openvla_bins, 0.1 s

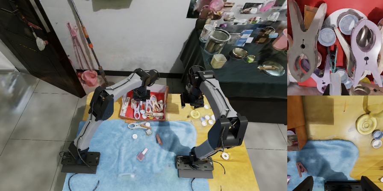R 250 61 860, -3 56 83, 100 5 0, 69. L -14 40 980, -3 56 83, 100 6 -1, 12. Camera 923, 3 -55 -83

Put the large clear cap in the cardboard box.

128 128 128 128 128 128 193 128 129 129 128 128 128 18
